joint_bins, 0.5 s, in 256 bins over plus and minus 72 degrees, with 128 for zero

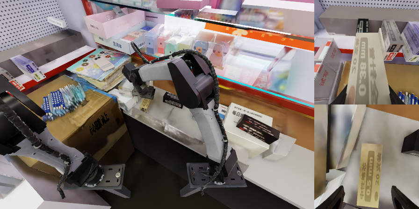R joints 43 128 97 -40 21 54, 407 57 106, 46 -7 -88, -24 -97 -5, 72. L joints 59 89 68 -8 0 -3, 248 639 308, 45 75 -49, 87 -50 4, 46. Camera -104 5 624, 65 -2 -76, -2 -100 1

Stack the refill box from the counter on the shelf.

128 129 128 128 128 129 199 128 128 128 128 128 128 80
